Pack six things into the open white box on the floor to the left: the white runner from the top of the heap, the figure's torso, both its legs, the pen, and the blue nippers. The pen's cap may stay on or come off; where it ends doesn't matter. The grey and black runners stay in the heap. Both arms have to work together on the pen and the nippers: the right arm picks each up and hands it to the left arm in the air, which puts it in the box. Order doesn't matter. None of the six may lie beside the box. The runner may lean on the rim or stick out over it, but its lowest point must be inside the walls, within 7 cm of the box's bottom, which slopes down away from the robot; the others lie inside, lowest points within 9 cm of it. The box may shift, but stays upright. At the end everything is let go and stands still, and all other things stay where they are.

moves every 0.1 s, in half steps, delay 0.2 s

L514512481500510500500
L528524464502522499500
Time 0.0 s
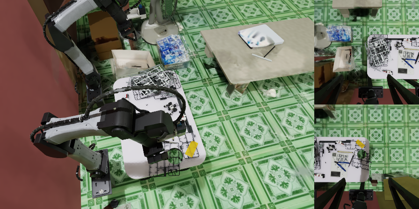C558 R504667314545589510523500403093 L471666458546588510523499403093

L541536448502532499500
L545538444503536497500
L549534442504538494500
L553532440503540492500
L556532439502540490500
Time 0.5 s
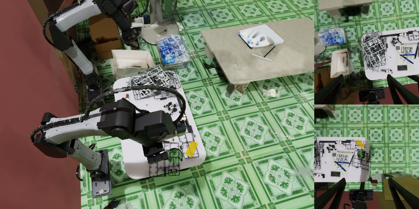C558 R504667314545589510523500403093 L478674448546589502505500400093

L558534438501540493500
L558538438501542493500
L557538436499542494500
L555538435499542494500
L557538434499544494500
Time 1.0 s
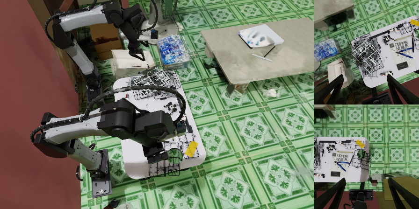C558 R504667314545589510523500403093 L487681436547588492480502402093

L556540432499544494463
L556540432500544496463
L553540431500544496470
L553538431499544494489
L553536431499544494494
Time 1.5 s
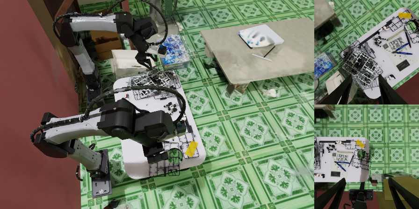C558 R504667314545589510523500403093 L497690424544588481455503411052

L553532431499546492500
L555532431499546492500
L557526430498546490500
L558522427498546490500
L556524428498546490500
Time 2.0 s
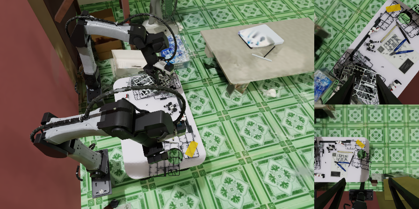C558 R504667314545589510523500403093 L505700413538588472435503424046

L554526427497546493500
L550530429498546494500
L550530429498546494500
L547532428498546494500
L544532429497546497500
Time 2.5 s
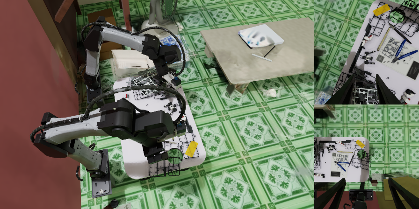C558 R504667314545589510523500403093 L517708399531588463416507445046

L541534428497548497500
L535538430497548499500
L529544431499548503500
L512532451498536505500
L504534459499532507500
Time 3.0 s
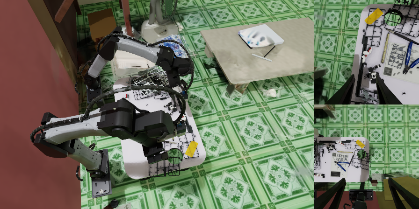C558 R504667314545589510523500403093 L529715386525587457405511469046

L496534465497530508500
L506534463496530506500
L496532469497524508500
L488532477498518510500
L482530484498514510500
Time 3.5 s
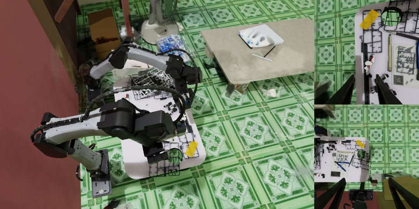C558 R504667314545589510523500403093 L534721379519587454402513485046

L487526486497512508500
L489528485497512508500
L491528484494512507500
L488526483494510507500
L489524485494510507500
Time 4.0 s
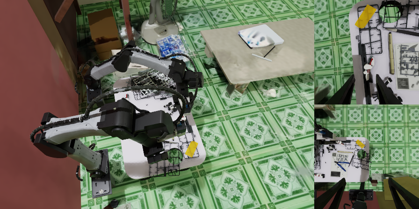C558 R504667314545589510523500403093 L534726378515588454401512490046

L491524484494510507500
L491524484494508507500
L490518487494506507500
L490508487496506506500
L491506489496506506500
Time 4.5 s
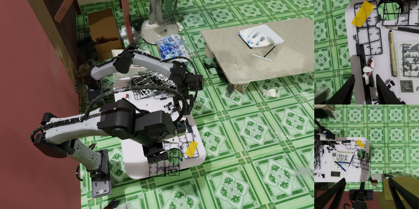C558 R504667314545589510523500403093 L534728378513588454401511492046

L491506489496506506500
L487510490494504507500
L486512493497504508500
L487510495497502508500
L490508498498502505500
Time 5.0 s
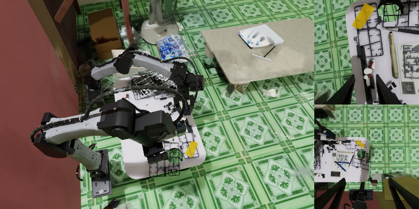C558 R504667314545589510523500403093 L535728377513587452401512494046

L495504498
hold
hold
hold
L503504497500508496500
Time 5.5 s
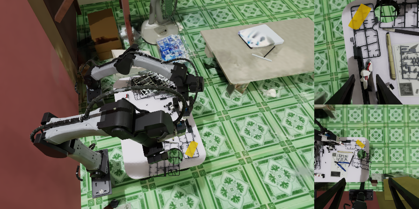C558 R504667314545589510523500403093 L533729376510587451401509495046

L504510494499516492500
L504520494497514493500
L504528494498508494500
L505532496
L506528498
L510518498
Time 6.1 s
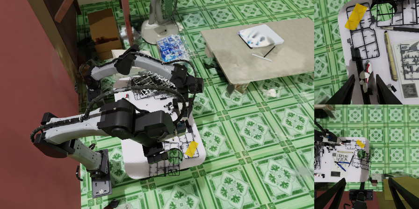C558 R504667314545589510523500403093 L532733376508586450401510501046

L508518499
L508520499
L506524498
L506518498
L506512499
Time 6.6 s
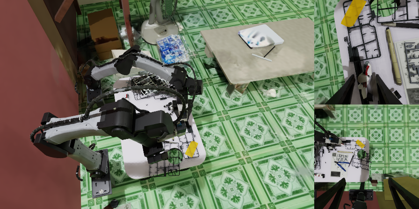C558 R504667314545589510523500403093 L533735375510586450401512501046

L506508498500500500495
L504508498500500500495
L504506498500500500492
L506500499499500498492
L506498499499500498492
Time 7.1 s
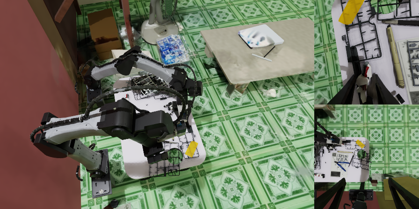C558 R504667314545589510523500403093 L533737375509586450401511501041

L506498499499500498492
L504498500499500498492
L502498499499500498492
L502498499499500498492
L502498499499500498495
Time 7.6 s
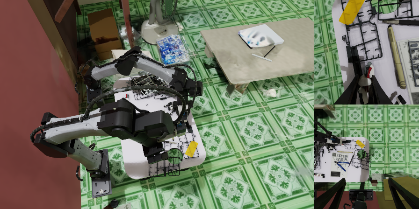C558 R504667314545589510523500403093 L533737375509586450401511501029

L500500500500500500495
L498500501500500500506
hold
hold
hold
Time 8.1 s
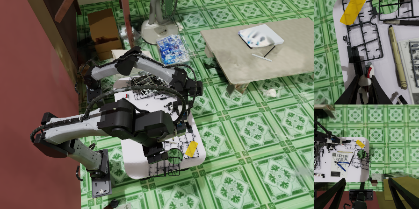C558 R504667314545589510523500403093 L534737375510586450401512501028

hold
R501506506498496501500 L489476511
R503512512498490501500 L482450519
R504518515496486502500 L471426530
R504524520497484503500 L467402540
R505524522497484503500 L470384546
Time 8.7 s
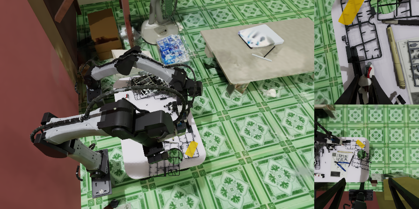C558 R504668314544589511525499403093 L531737376508586450401510502028

R506526524496482502500 L470388556499498494500
R507530527496478502500 L462402564499496498500
R507524521496482502500 L467434549
R507522521498482501500 L465448554500486504500
R508524525498480501500 L461454560500478504500
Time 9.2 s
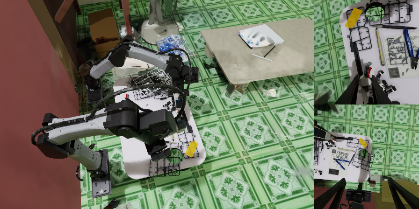C558 R504672318542590513534498406093 L527722384510586450401512500028

R506532530497476503500 L455456574498470505500
R508534534497474503500 L468450583498462501500
R508532534497474503500 L478454586497460499500
R508532534497474503500 L477464584497460499500
R507532536499474503500 L475472583498460501500
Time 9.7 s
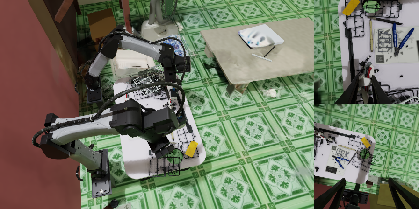C558 R506676322539591515545495411093 L517718399511587451401504484028

R506534534500474504500 L473474584499460503500
R504534535500474504500 L475472583500460500500
R507534536500474504500 L475474585500460500500
R505534537500474504500 L472476586501460502500
R505534537500474504500 L472476586503460501500
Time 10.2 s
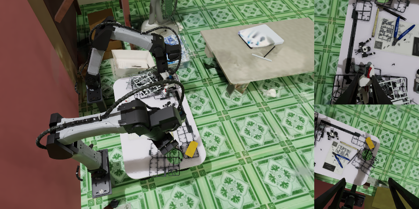C558 R507681326535592517556494417093 L510718413517587453407499464028

R502534536498474505500 L472478586503460503500
R502534536498472505500 L469480585503460503500
R502534536498472505491 L469480590504460505500
R502536534500474504491 L465484591504460505500
R500536535500474504460 L463486592505460507500
